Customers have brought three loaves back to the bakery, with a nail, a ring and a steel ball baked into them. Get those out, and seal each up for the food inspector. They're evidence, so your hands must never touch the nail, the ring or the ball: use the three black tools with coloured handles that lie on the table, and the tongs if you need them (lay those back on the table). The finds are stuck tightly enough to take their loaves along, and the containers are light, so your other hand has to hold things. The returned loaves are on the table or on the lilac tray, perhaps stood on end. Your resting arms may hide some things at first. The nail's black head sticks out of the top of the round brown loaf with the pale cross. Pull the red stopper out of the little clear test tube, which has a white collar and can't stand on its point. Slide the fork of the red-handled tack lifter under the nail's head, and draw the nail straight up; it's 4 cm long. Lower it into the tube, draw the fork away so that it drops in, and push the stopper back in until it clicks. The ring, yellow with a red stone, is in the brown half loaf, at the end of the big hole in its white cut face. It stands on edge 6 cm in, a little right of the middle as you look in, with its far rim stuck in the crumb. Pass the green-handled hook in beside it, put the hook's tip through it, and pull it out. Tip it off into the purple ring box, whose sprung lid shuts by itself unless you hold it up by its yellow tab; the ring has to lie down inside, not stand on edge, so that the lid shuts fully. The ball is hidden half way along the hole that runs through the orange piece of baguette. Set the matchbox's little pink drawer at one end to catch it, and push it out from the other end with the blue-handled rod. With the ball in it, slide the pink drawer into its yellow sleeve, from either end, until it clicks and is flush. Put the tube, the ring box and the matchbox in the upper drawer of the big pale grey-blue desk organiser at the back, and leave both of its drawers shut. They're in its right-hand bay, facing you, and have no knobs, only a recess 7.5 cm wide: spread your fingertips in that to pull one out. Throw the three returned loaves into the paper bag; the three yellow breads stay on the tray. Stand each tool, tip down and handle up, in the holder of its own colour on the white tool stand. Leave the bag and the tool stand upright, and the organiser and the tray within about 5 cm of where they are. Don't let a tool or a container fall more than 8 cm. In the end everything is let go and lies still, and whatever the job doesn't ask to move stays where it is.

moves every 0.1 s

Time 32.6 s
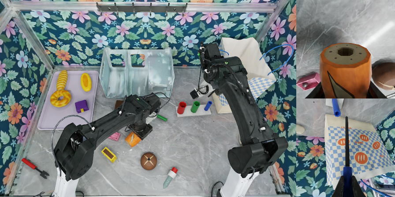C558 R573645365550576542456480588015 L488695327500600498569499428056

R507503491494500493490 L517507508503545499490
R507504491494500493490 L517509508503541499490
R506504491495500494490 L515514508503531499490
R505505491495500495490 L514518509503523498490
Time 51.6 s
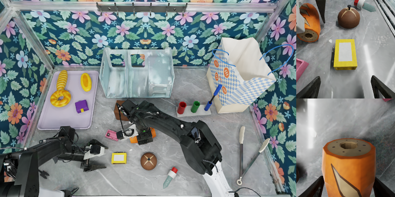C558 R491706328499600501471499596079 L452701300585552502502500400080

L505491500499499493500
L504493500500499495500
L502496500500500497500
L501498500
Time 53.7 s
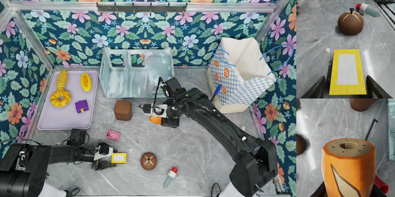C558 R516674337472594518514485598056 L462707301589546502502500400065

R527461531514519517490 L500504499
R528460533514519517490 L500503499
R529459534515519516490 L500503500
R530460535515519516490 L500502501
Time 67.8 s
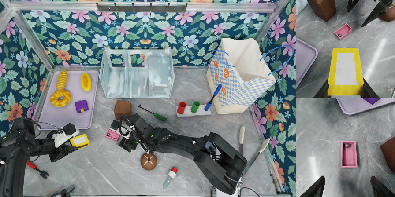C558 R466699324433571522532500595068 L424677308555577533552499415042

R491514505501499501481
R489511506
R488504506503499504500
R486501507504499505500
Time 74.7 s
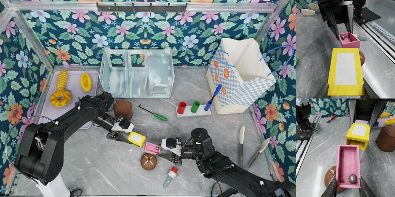C558 R507683304407535512512499599036 L482679315581547465460500408042

R493497512502502500490
R495497511502502500490
R496499513502502499490
R497500515502502499490
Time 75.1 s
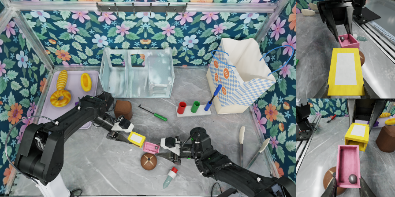C558 R507684305407535512512499599036 L482679315581547465460500408042

R498501516502502499490
R498502516502502499490
R499501514502502499490
R499500513502502499490 L502499499
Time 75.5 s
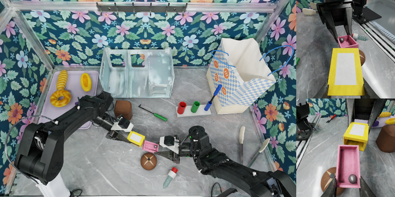C558 R506685306407535511511500599036 L482679316581547465461501408042

R500500511502503499490 L501499499
R500500511502503499490 L501499499
R500500511502503499490 L501499499
R500500510502503499490 L501499499
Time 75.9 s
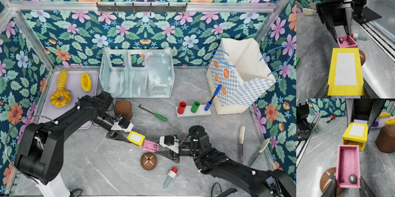C558 R506685307407534511511499599036 L482679316581547466461501408042

R500500509502503499490 L501499499
R501500507501502499490 L501499499
R501501505
R501501503
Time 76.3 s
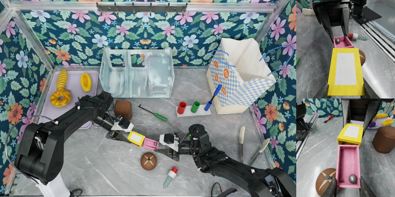C558 R506684309407534513513497599036 L482679316581547465460501408042

hold
hold
R501503500498504496490
R502505501496507494490
R502504499496509493490
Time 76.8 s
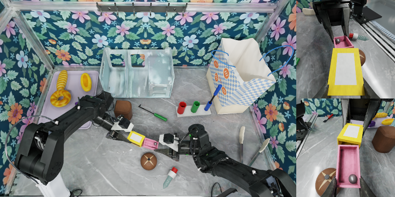C558 R506684309408535514514497599036 L482679316581548465460501408042

R502504499496510492490
R503504499495511492490
R503504499495511492490
R503504499495511493490
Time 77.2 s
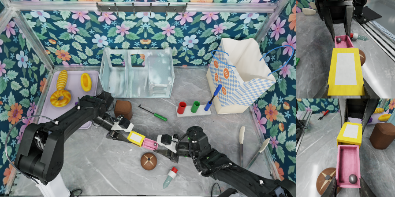C558 R505683308411541520521496598036 L482679316581548465460501408042

R503504499495511493490
R503504499495511493490
R503504499494511493490
R504504499494511493490
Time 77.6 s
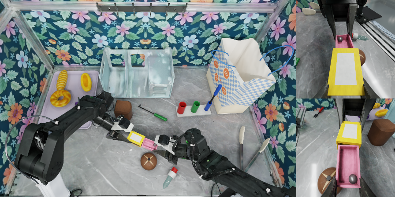C558 R505683308415546525527497596036 L482680316581548466460501408042

R504503499495511493490
R504503498495511492490
R505504498495511492490
R505504497495510492490
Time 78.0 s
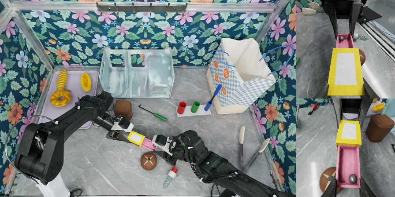C558 R504682307420552530533497594036 L482680316581548465460500408042

R505505497495509492490
R505505496494507490490
R505505495493505488490
R504504496493504488490
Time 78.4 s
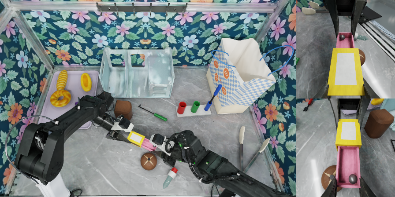C558 R504681306425558531537498593036 L482680316581548465460500408042

R503503496493503488490
R501502498493502488490
R500500499494502489490
R497498499496502493490
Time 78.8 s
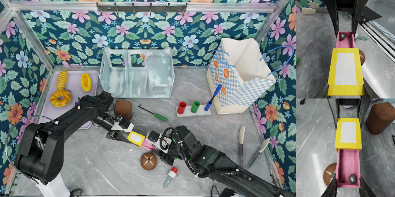C558 R503679306432567529538499593036 L482680316581548465460500408042

R495497500499502496490
R493497500
R492497500
R493498500
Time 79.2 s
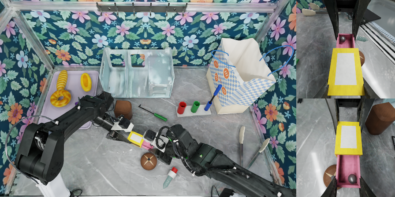C558 R501678307434569529538497592036 L482679315581547465460500408042

R493498500
R492499501499500501490
R493499500
R495499499
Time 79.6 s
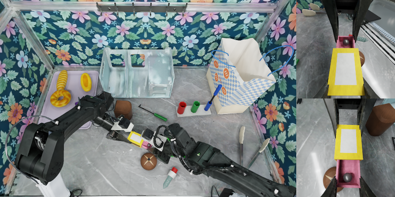C558 R500678308434570529538498592036 L482679315581546465460500408042

R496499498
R497499498
R497499498
R497499498
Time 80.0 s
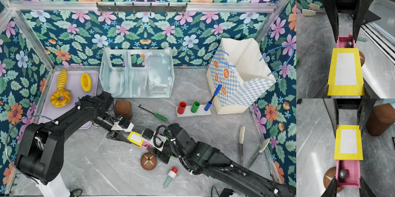C558 R499678308434570529539498592036 L482679315581546465460500408042

R497499498
R498499499
hold
hold
hold
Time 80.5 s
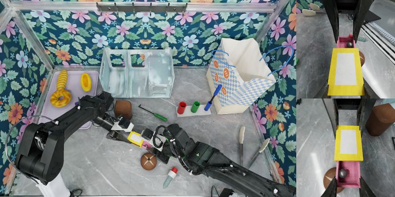C558 R499678308434569530539498592036 L482679315581546465460500408042

R499499499500499500514
R498499499500499501512
R500498500501498502509
R501497502501498503500
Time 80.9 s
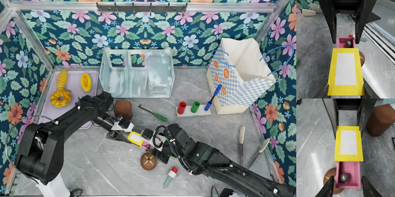C558 R499678308434569530539498592047 L482679315581546465460500408042

R506497506502497505500
R511498508502497506500
R516501510503498506500
R517501508503497505500
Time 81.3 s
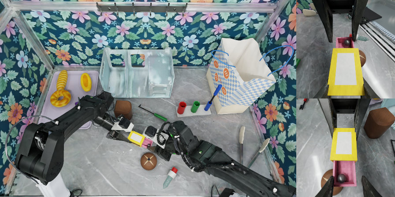C558 R500678310429565528537501593047 L482679316581547466460502408042

R520500512504499504500
R523500516505501504500 L499500497
R524503515505504502500 L498500496497500502490
R525504514505507500500 L497501494496500502490
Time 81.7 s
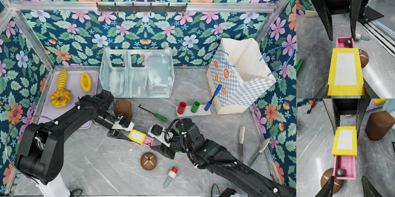C558 R503677311424560525533504594047 L483679317582547467461504408042

R520505508505509497500 L497501492496500502490
R514506500504510496500 L497501493496500502490
R501503493503505498500 L499501498
R495502494
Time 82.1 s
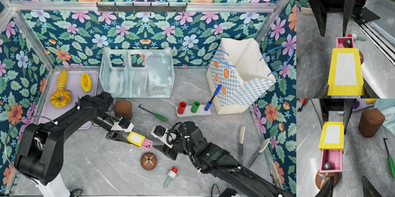C558 R506678312427561532540499592047 L482679315580548464460498408042

R493501501501502500500 L501501502
R492502504 L502501503
R491502506 L502501503
R489499508 L502500503
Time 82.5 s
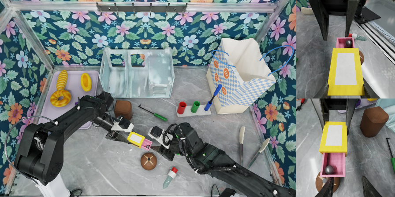C558 R503680312428562532540499592047 L482679315580548465460499408042

R487494509 L501500502
R486492510502501502500
R488493509
R489494508
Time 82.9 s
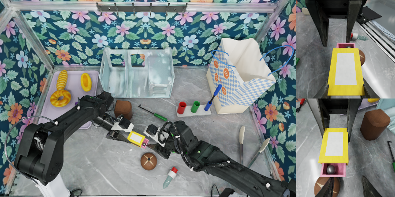C558 R500680314428562532540499592047 L482679316581548465460501408042

R491495507
R491495506
R491495507
R491494507
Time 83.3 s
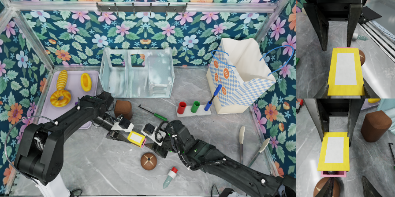C558 R497680314428562532540499592047 L482679316581548465460501408042

R493494506
R495493505
R497493504
R498494504
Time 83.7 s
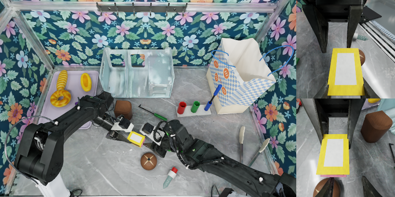C558 R496680315429562532540499591047 L482679316581548465460500408042

R498494504
R498494504
R498495503
R499498501
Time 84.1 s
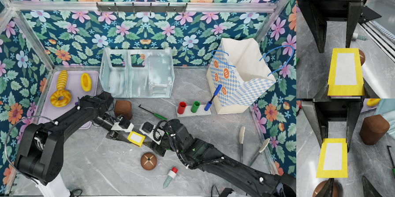C558 R496679316428561533541498591047 L482679316581548465460500408042

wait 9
R508491497
R516481495500499499500
R522481501499500498500
R526485506498500497500
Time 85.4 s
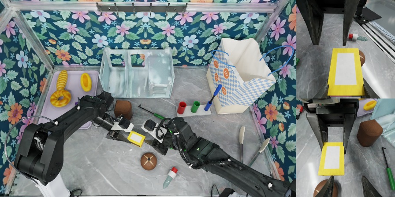C558 R498673317428559536543497590047 L482679316581547465460500408042

R526506515495500494500
R524524520493499491500
R518529519492498491500
R515532520492497492500
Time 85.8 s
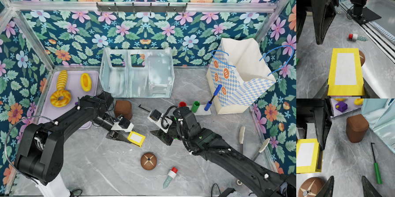C558 R504676327433564537546497589047 L482679316581547465460500408042

R514529521493497493500
R515528526494498494500
R512522517495498495500
R511522516495498495500
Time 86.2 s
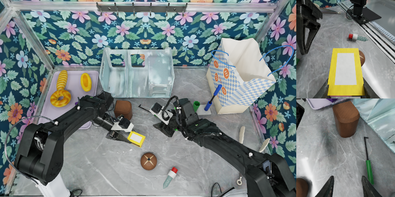C558 R507683337437569536548497588047 L482679316581547465460500408042

R511522519495497495500
R513525525494498495500
R513525517493498495500
R512524510493498495500
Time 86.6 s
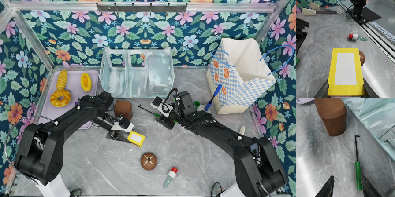C558 R509688347440571537549496587047 L482679316581547465460500408042

R510520506493498496500
R510518506494498496500
R511519504493498496500
R511518501493498497500
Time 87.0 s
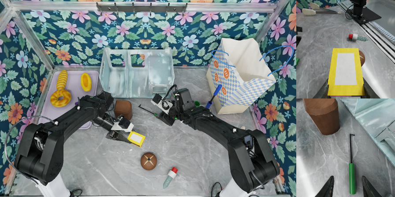C558 R510691352442573537549496587047 L482679316581547465460500408042

R510517499493498497500
R509516497493498497500
R508515496493498497500
R508515496493498497500
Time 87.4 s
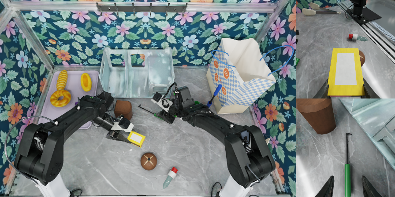C558 R511693355443574536549496587047 L482679316581547465460500408042

R509515496493499497500
R509515494493499498500
R509513492493499498500
R508512491494499498500
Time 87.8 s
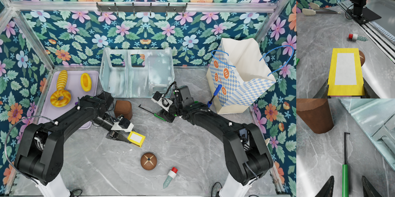C558 R511694357444575536550496587047 L482679316581547465460500408042

R508511491494498498500
R508511490494498498500
R508511490494498498500
R506510491494499499500
R503508492495499500500
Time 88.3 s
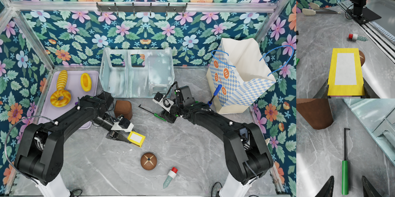C558 R513695356445576534549497587047 L482679316581547465460500408042

R500505493497499500500
R500503496
R500501497
R500501498
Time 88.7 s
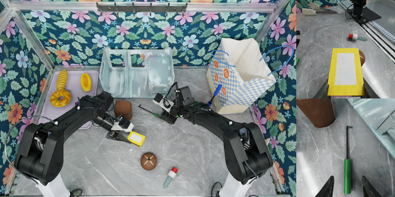C558 R513696355445577531549499587047 L482679316581547465460500408042

hold
hold
hold
hold
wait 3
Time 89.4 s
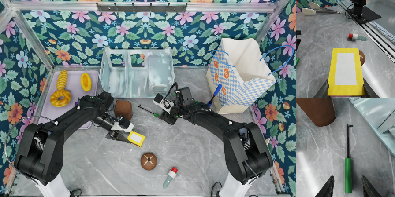C558 R514697354445577531549500587047 L482679316581547465460500408042

hold
R498508502500500500493
R498516503500500500493
R498516503
R497519503
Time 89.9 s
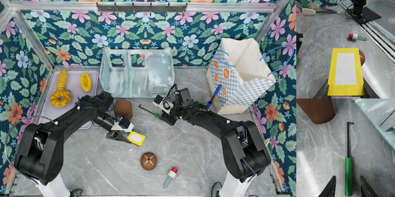C558 R514700354445578530549501587041 L482679316581547465460500408042

R496517504
R496515505
R497512505
R497510504
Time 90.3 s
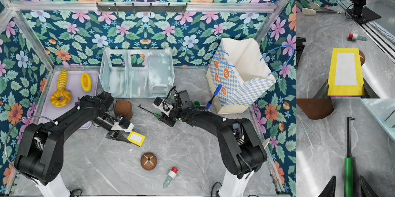C558 R513704354445578530549501587041 L482679316581547465460500408042

R497509504
R497511504
R497512503
R496513503
